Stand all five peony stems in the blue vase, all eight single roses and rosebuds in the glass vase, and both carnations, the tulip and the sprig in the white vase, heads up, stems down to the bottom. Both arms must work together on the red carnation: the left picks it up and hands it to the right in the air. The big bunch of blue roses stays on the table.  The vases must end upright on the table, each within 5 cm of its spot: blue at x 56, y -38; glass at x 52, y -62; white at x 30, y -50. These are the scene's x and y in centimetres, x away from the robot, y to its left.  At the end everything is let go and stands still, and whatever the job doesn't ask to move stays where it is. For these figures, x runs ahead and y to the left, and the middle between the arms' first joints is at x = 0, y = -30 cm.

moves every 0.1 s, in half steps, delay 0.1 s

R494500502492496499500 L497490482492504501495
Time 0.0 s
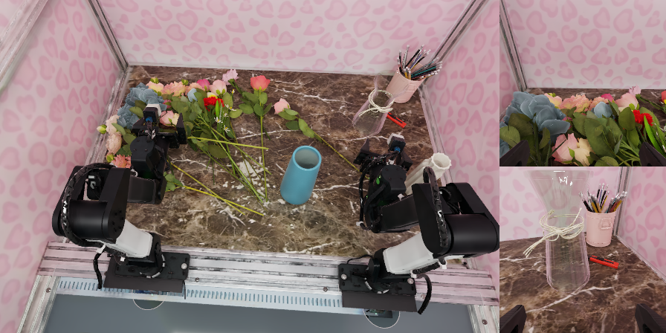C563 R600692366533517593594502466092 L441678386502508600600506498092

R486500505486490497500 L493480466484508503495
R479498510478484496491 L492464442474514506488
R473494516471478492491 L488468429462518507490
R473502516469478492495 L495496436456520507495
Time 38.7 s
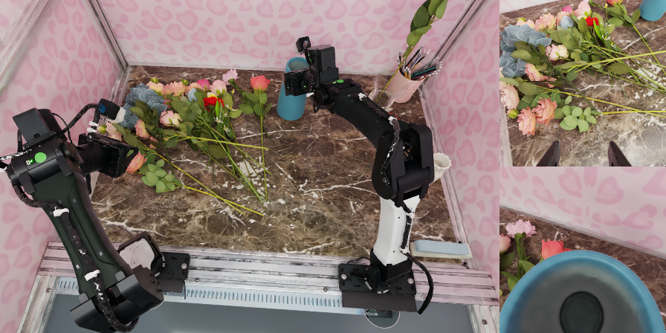C563 R537680419478562575596500528079 L433652342527573563591502458041

R496514496
R498512496
R500512496
R500512496
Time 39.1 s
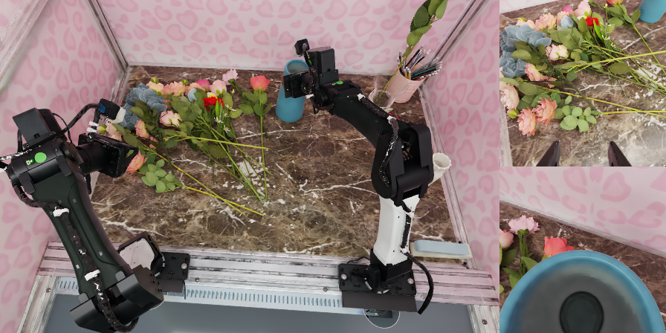C563 R537681419476562575595501530079 L433652342527573563591502458041

R500510496
R500510496496500500514
R500510496496502500514
R500510496496500500513
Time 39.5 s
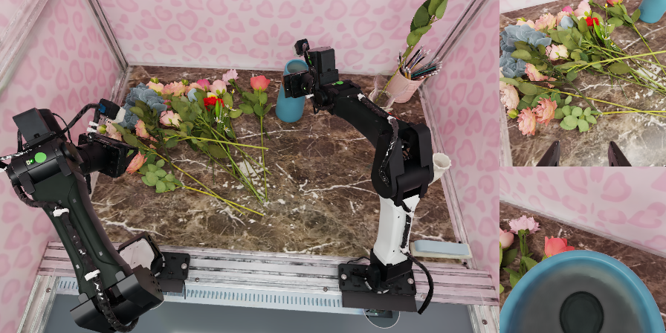C563 R536679420475560576595501530085 L433652342527573563591502458041

R507534481484502495500
R510550473477502492500
R510552473475502492500
R517538457475502492500
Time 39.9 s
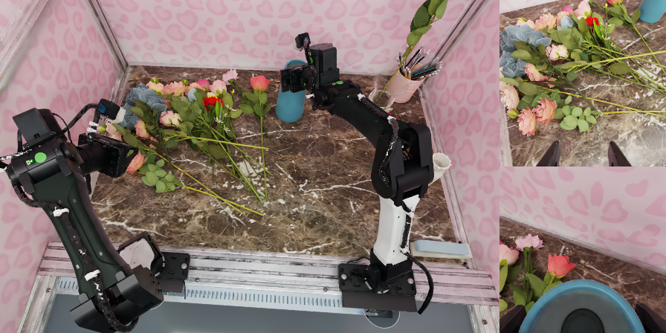C563 R535675422473554580595502531091 L433652342527573563591502458041

R523522440477502492500
R530498417479502492500
R535478403483502493500
R531480413486502495500
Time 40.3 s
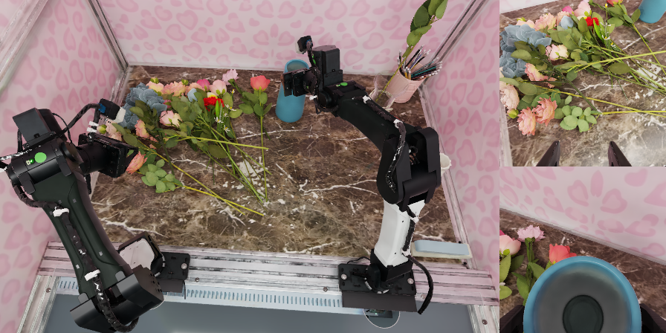C563 R538672415474557578595502531091 L433652342527573563591502458041

R527498430483502493500
R518530452481502493500
R513556465477502492500
R512566471475502492500
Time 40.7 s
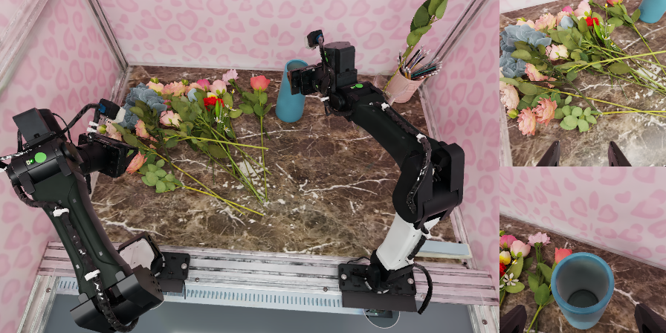C563 R540663409473554580595502531091 L433652342527573563591502458041

R510558475477502492500
R510552477479502492500
R510550477481502491500
R511546481483502493500
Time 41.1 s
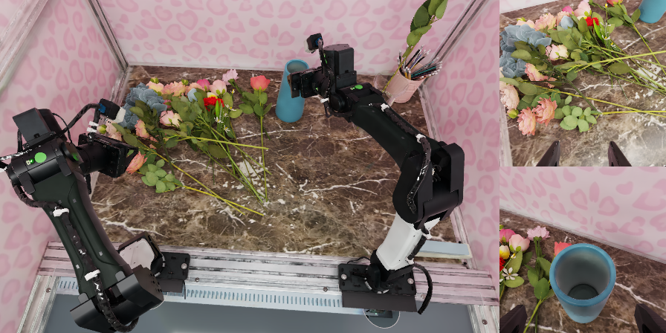C563 R540666408474557578595502530091 L433652342527573563591502458041

R509536485486502495500
R505518492492500497500
R502506498
hold
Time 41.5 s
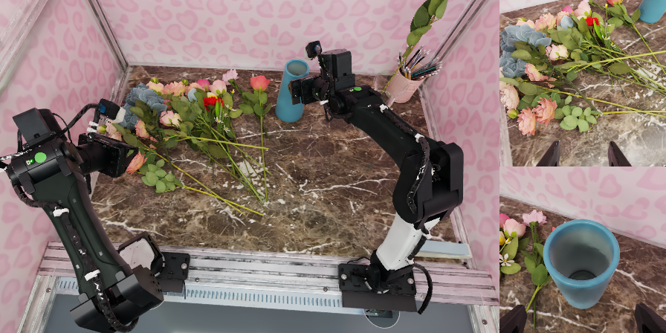C563 R541671405476563574595501530091 L433652342527573563591502458041

hold
R498496502
R498496504
R498496504
R498496504
R498496502
R498496502
R498496502
R498496502
R498496502
R498496502
R498496502
R500496504
R500496504
R487506483494504498500
R475516460486508497500
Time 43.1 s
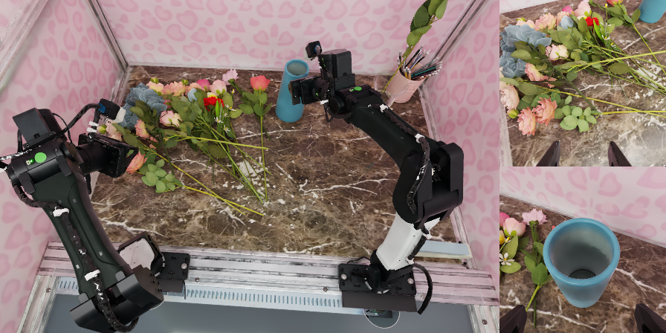C563 R542671405476563574595501530091 L433652342527573563591502458041

R465528437476512496500
R458534419469514494500
R465534412465518495500
R469530416463522493493
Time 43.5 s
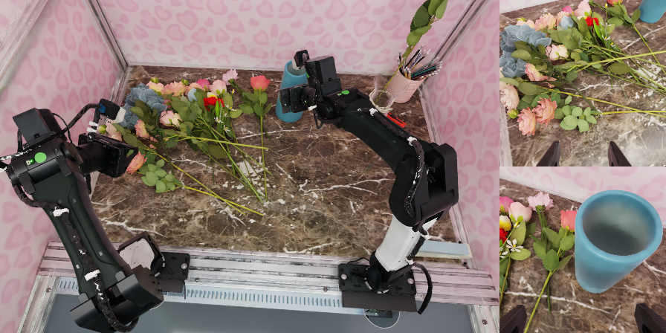C563 R534676397479571567596501528091 L433652342527573563591502458041

R472530420461524493493
R481528435465524493495
R478552448457524489482
R474578456449526486482
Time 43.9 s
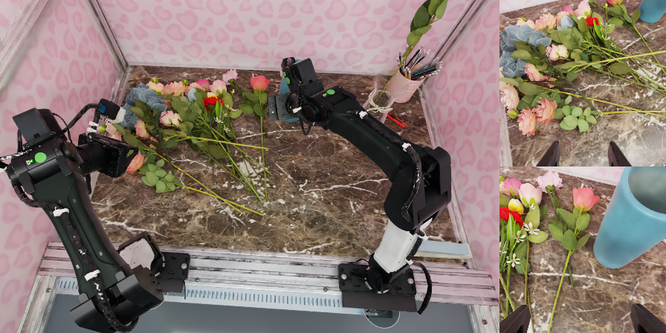C563 R526675388484579559598504521081 L433652342527573563591502458041

R470590472445528484469
R470592476442526482477
R479594486446524482469
R485600487450522482480
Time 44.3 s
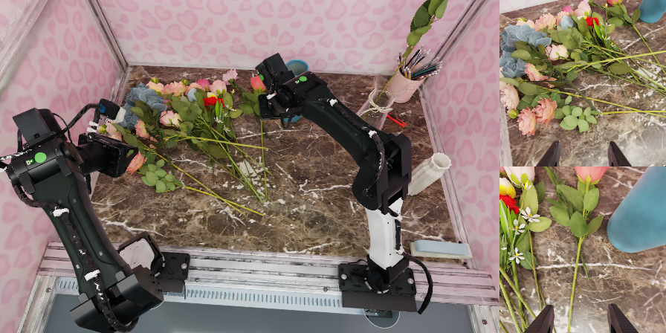C563 R516684390492590542599504509036 L433652342527573563591502458041

R492598481455518483490
R498596476463512485500
R504586472471506488500
R506574473477504490500
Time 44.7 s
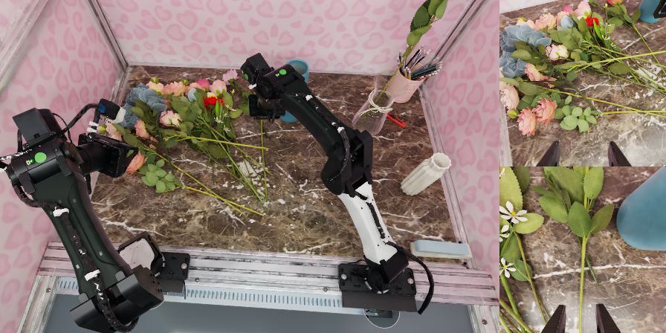C563 R513696392498595531600501502027 L433652342527573563591502458041

R503564482483504491500
R501566486485502493500
R501558486485502493500
R499548488488502495500
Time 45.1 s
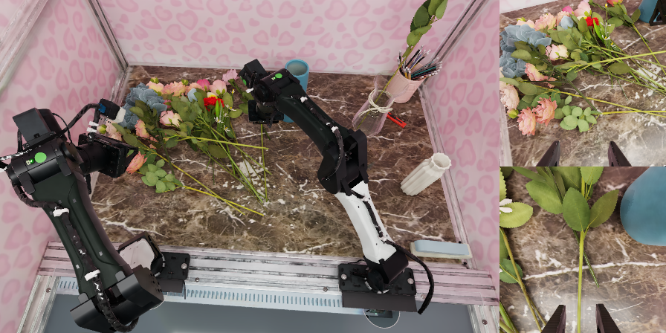C563 R513700392499596528600500502027 L433652342527573563591502458041

R499548488488502495500
R499548488490502495500
R501546488490502495500
R501544490490502495500
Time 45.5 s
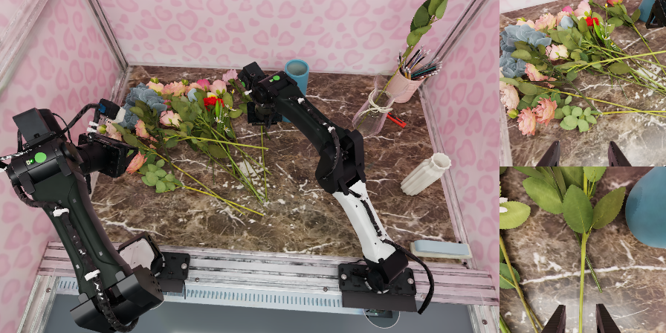C563 R512703393499596528600500502027 L433652342527573563591502458041

R501546486490502495500
R503544484489502493500
R505538484490502495500
R507536481487502493500
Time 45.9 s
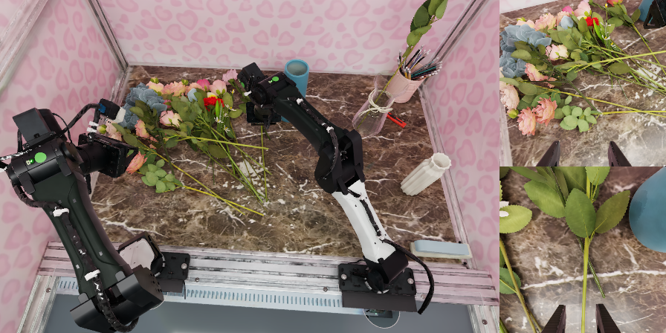C563 R511704394499596529600501502027 L433652342527573563591502458041

R506538479487502493500
R508536479487502493500
R508534477487502493500
R508534479487502493500
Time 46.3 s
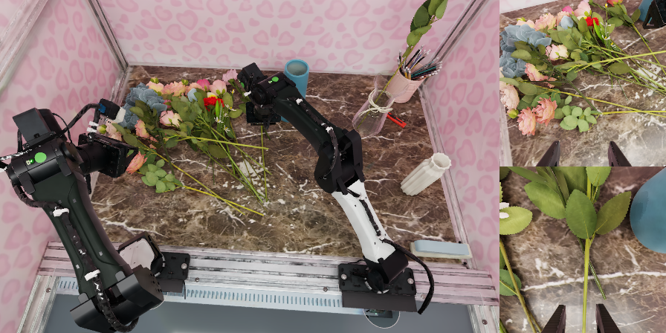C563 R511705394499596528600501501027 L433652342527573563591502458041

R507530481489500493500
R505522486492500495500
R503508492
R502498496
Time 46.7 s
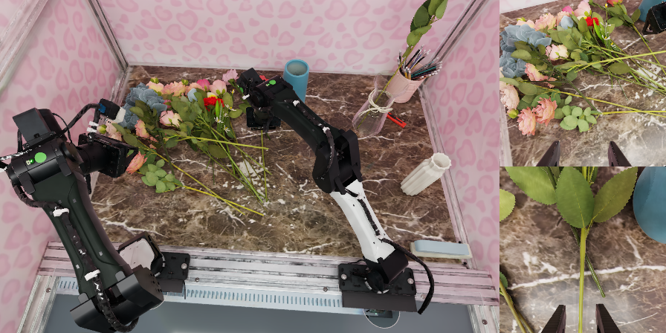C563 R512709391502597523600498501027 L433652342527573563591502458041

R500496500
R500494502
R498492502
R498492502
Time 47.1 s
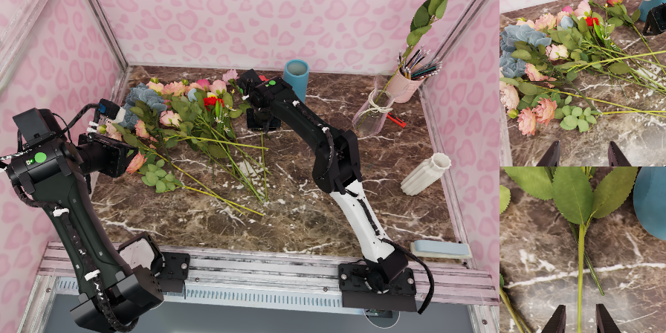C563 R513709391503597522600497501027 L433652342527573563591502458041

R498492504
R498492504
R498492504
R498492504
R498494504
R498496502
hold
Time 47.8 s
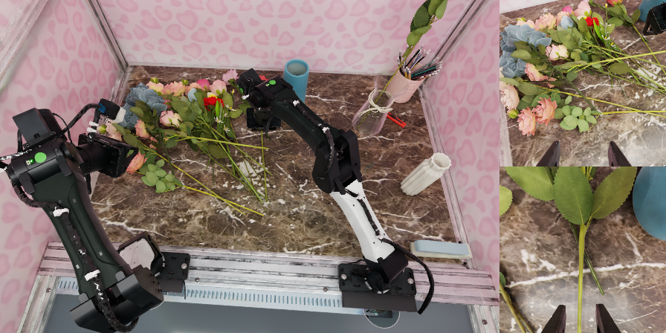C563 R513709391503597523600497501027 L433652342527573563591502458041

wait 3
R498508502500500502495
R498520502500500502495
R498534504500500500494
R502540502
R500534504
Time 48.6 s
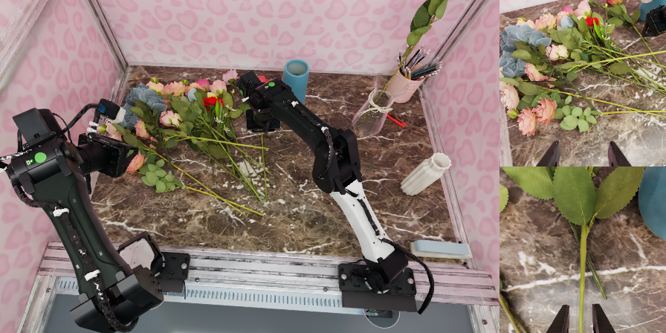C563 R512712391502597522600498501019 L433652342527573563591502458041

R500526504
R502520506
R503520508
R504526506
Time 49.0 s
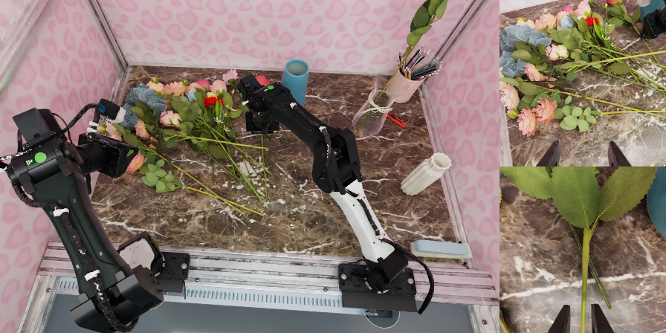C563 R512714392502597523600498501019 L433652342527573563591502458041

R506532504
R508536501
R508540501
R510538499494500496500
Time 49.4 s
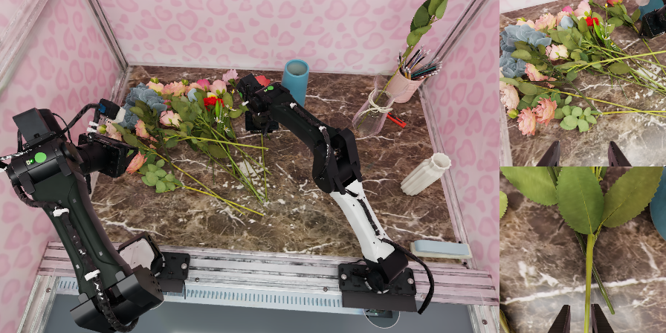C563 R511715393501597525600499501019 L433652342527573563591502458041

R510536497494500496500
R508532497494500496500
R508526497
R508524497
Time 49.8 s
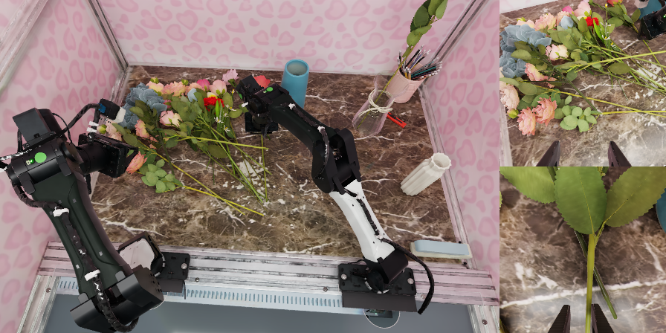C563 R511716393501597524600499501019 L433652342527573563591502458041

R508522497
R508518499
R506514500
R506512500
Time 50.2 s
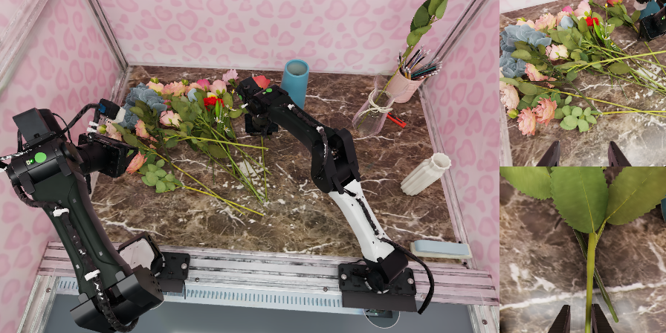C563 R511718392501597523600498501019 L433652342527573563591502458041

R504506500
hold
hold
hold
R502500500500500500482
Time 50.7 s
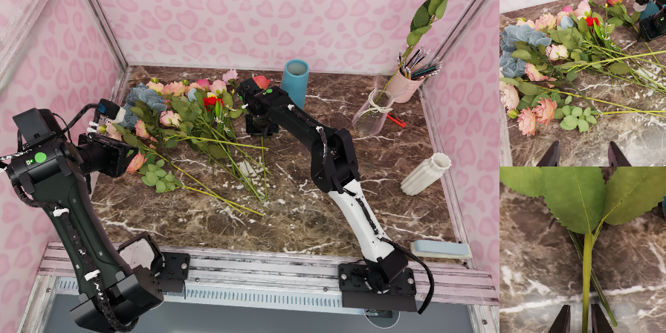C563 R512719392502598522600498501019 L433652342527573563591502458041

R500500500502500500482
R500498500502500500495
R500496500
R500494500
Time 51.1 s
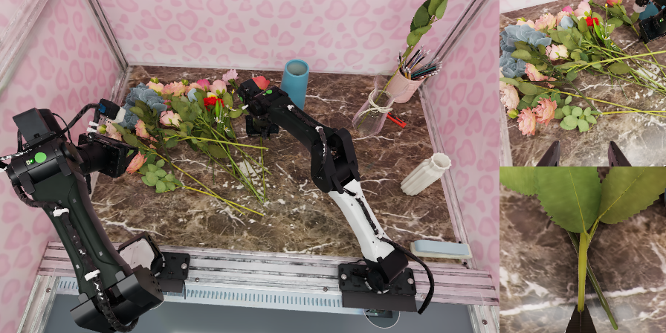C563 R512720392502598522600498500000 L433652342527573563591502458041

R500494500
R508484499
R518474497506498500500
R520450494516494501500
R520424494526490502500
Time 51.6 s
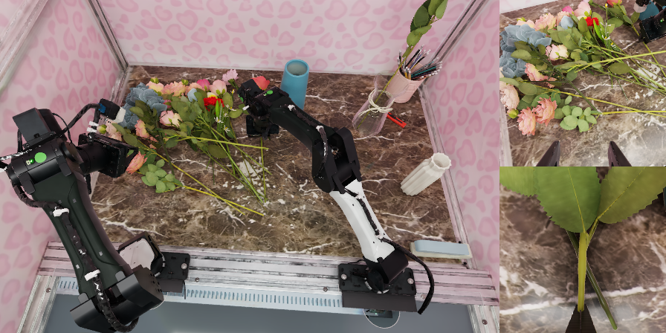C563 R512720392502597523600498501000 L433652342527573563591502458041

R510392503536484503500
R499360516547480508500
R486326531551474514500
R485350533543480513500
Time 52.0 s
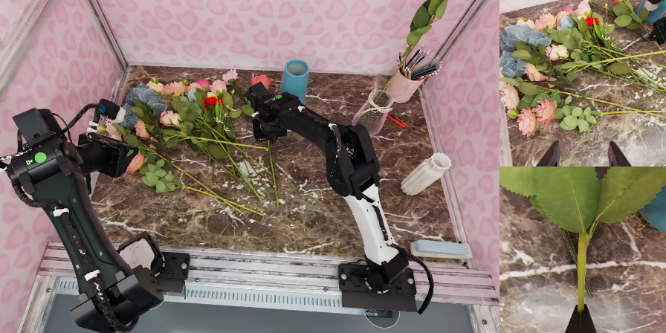C563 R517713388500596530600497508000 L433652342527573563591502458041

R482346531541474513500
R488350523537470511500
R489336517537462511500
R487324515537460513500
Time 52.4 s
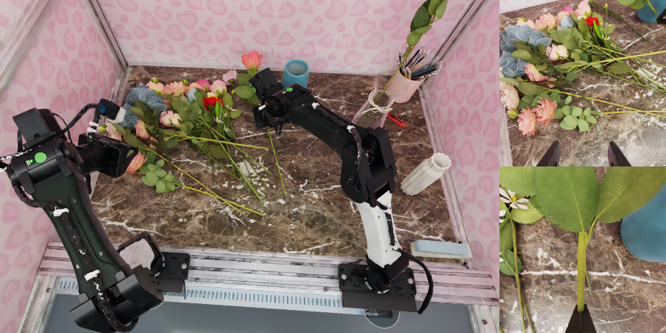C563 R515696391491590543598500521000 L433652342527573563591502458041

R489356515531472512500
R487354515531472514500
R487374509527476512500
R489378507525476512500
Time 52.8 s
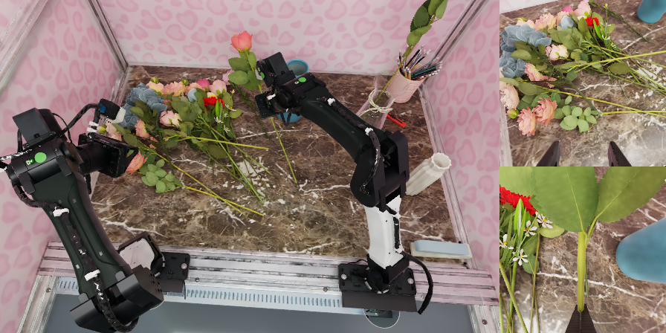C563 R514683393482585549594500535000 L433652342527573563591502458041

R492390505523484512500
R494404502519490511500
R496418498517494511500
R496424500515496509500
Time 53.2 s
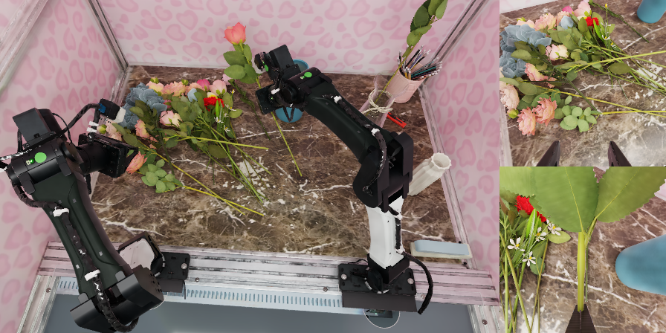C563 R513677394477583551591500542000 L433652342527573563591502458041

R496428500515498511500
R496428500515498511500
R496434500515498509500
R496448504513500507500
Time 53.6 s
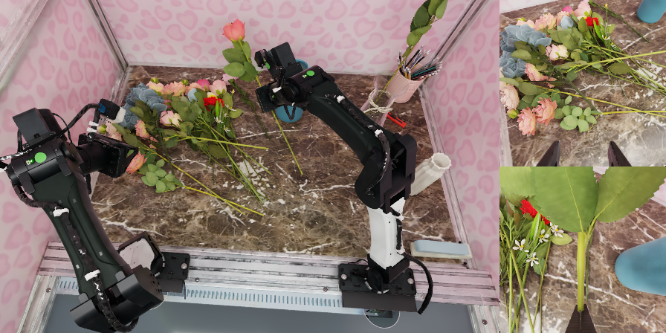C563 R513673394475581553590500543000 L433652342527573563591502458041

R496474504506500506500
R496500504
R496514502
R498514502
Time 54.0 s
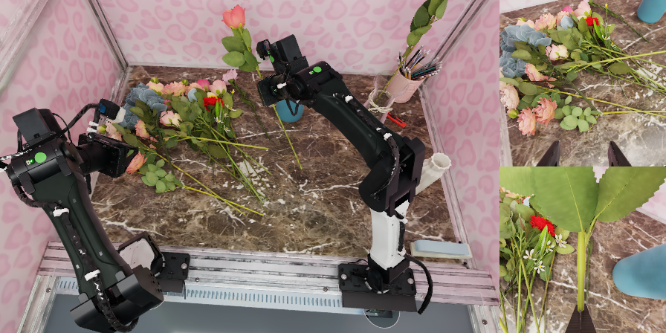C563 R513666394472578557590501543000 L433652342527573563591502458041

R498514502
R498514502
R498514502
R500514500
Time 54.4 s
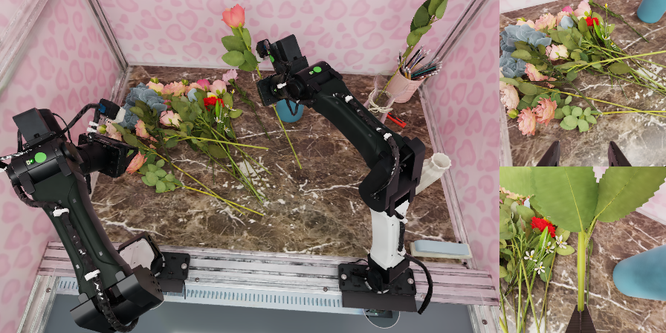C563 R513666394472577557590501543000 L433652342527573563591502458041

R500514500
R500514500
R500514500
R500514500
R500514500
R500512500
R500510500
R500506500
hold
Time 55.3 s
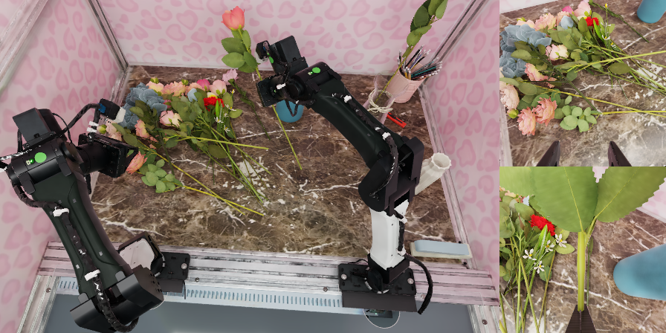C563 R513668394472578556590501543000 L433652342527573563591502458041

hold
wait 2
R520482500508504501500
R538464501514506503500
R572430500527510506500
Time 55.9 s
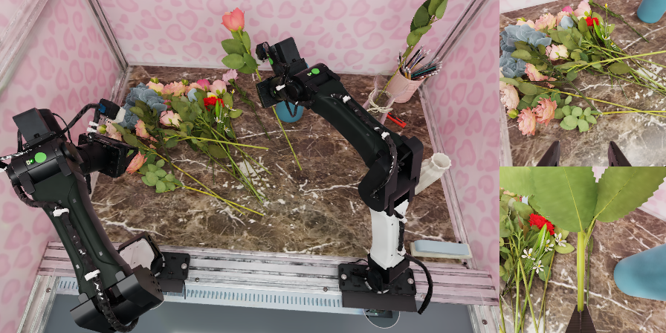C563 R513670394473579555590501543000 L433652342527573563591502458041

R598374500543514513500
R577362504545510513500
R577346508551510514500
R579358510553510512500
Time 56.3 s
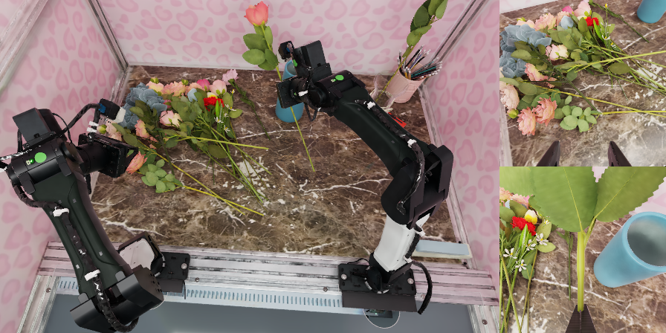C563 R526662394475572565593500536000 L433652342527573563591502458041

R598374500551512510500
R612364501553516510500
R576378502545510509500
R570370499547508508500
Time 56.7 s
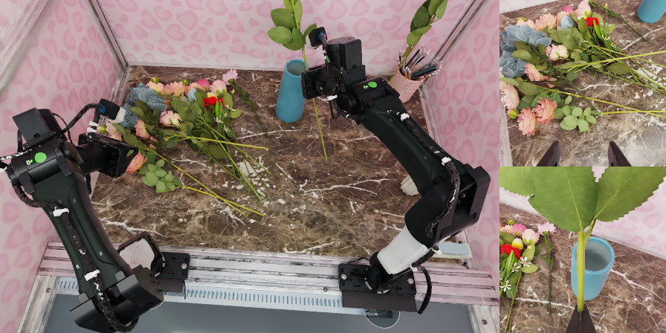C563 R542650396478557579596498528000 L433652342527573563591502458041

R576372496547508508500
R596372491549510508500
R612356491553514510500
R607346488557514512500
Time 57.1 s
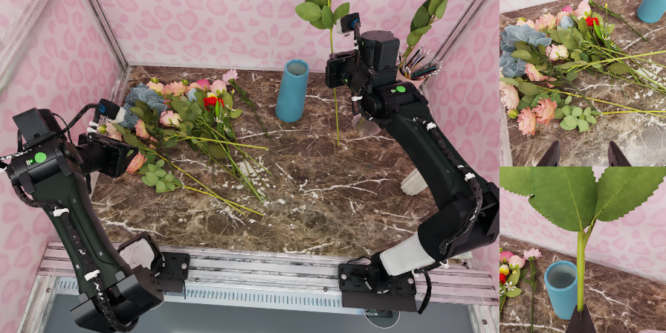C563 R555637398482542589598498521000 L433652342527573563591502458041

R599344484559510511500
R597350482559510509500
R599354482557510508500
R593360483555510508500
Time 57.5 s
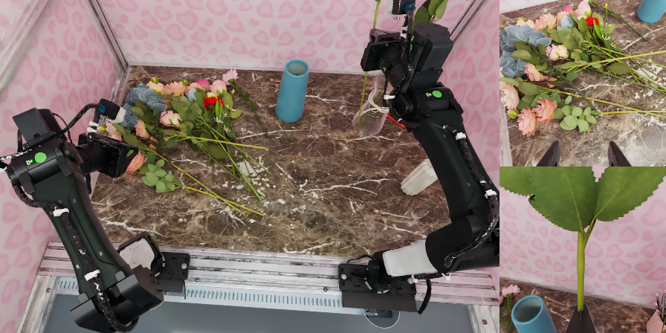C563 R574619399489519598599500511000 L433652342527573563591502458041

R589364483553508508500
R580378492547506506500
R570390503541502507500
R542412505532500503500
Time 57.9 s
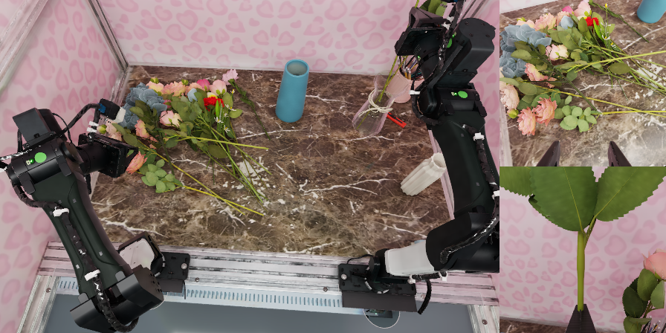C563 R593605401498497600600502502000 L433652342527573563591502458041

R534438519522496502500
R532456530516496501500
R530472530514496501500
R530490524512498501500
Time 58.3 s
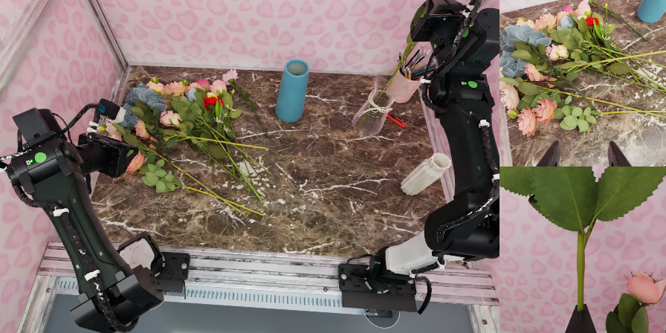C563 R599603407497492600600503503000 L433652342527573563591502458041

R513508507510496501500
R500520496510496499500
R495540492508498497500
R493546490506500498500
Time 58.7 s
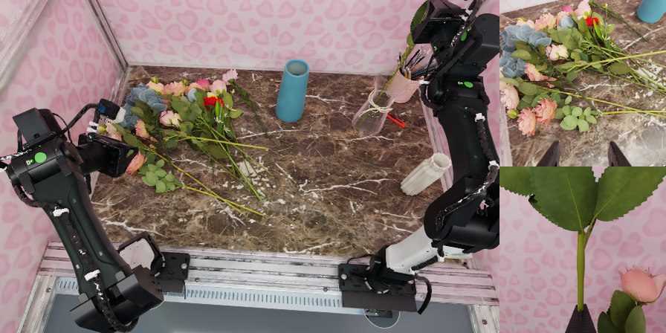C563 R602612411497493600600504504000 L433652342527573563591502458041

R493540487510500495500
R493534485511500493500
R495534482513500493500
R493534485513500491500
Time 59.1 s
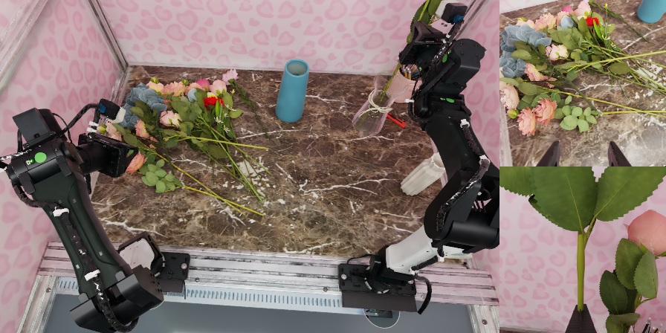C563 R602626411497496600600505504000 L433652342527573563591502458041

R493512485515500491500
R493514489513500489500
R495526492513500489500
R496530494509500491500
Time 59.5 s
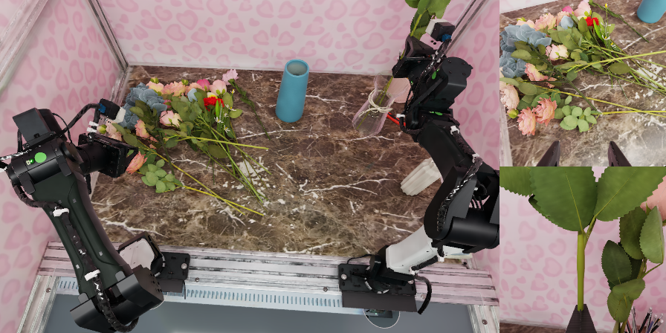C563 R601635409496494600600503504000 L433652342527573563591502458041

R494548498505500492500
R494546498507500491500
R496536496509500491500
R494530496507500491500
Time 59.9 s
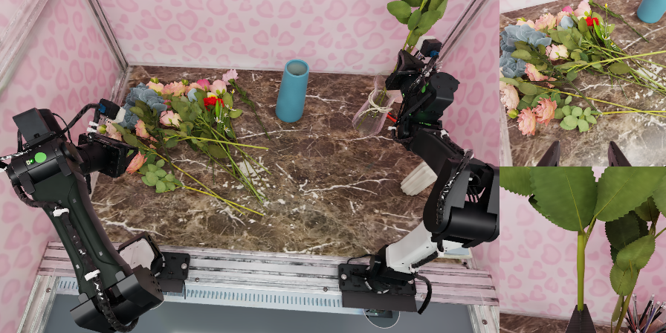C563 R601647409496497600600501504000 L433652342527573563591502458041

R494516496509500491500
R494508496509500491500
R494506496510500493500
R494506498508500493500
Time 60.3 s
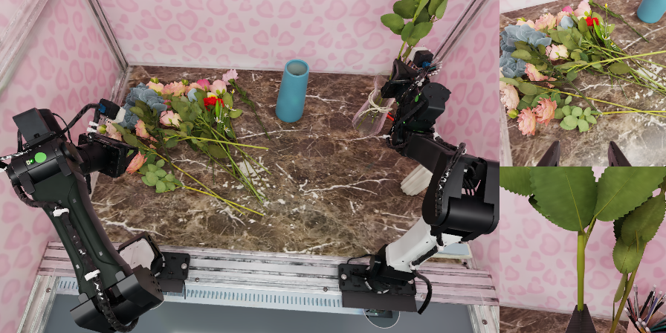C563 R601653409497496600600500503000 L433652342527573563591502458041

R494500498506500494500
R494498498506500494500
R494500496506500494500
R494506498504500496500
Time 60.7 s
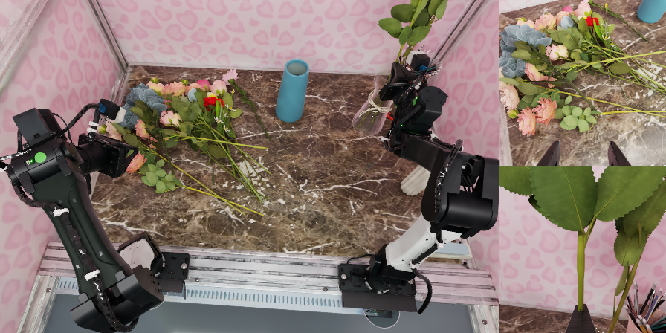C563 R601654409497495600600499503000 L433652342527573563591502458041

R494510498
R494504498
R494496498504500496500
R494490498506500496500
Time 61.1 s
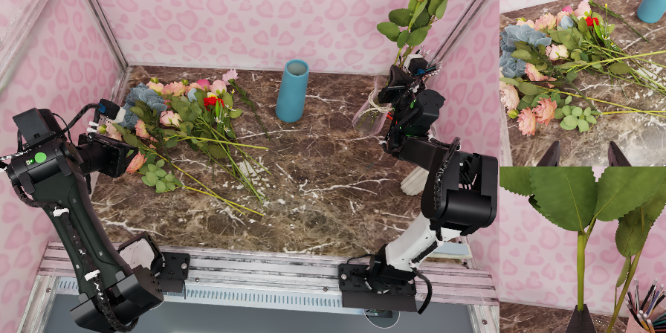C563 R601657409497496600600499503000 L433652342527573563591502458041

R494490498506500496500
R494490498
R494492498
R494494498
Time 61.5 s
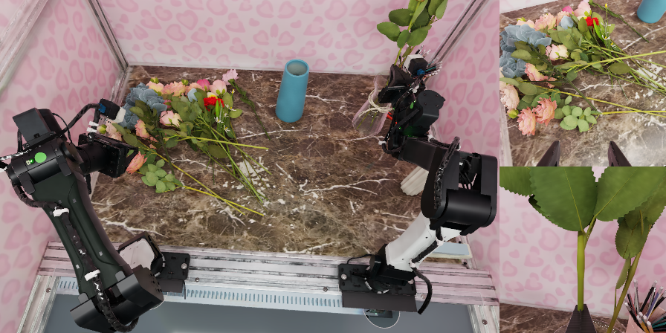C563 R601656409496494600600498503000 L433652342527573563591502458041

R496496498
R498496500
hold
hold
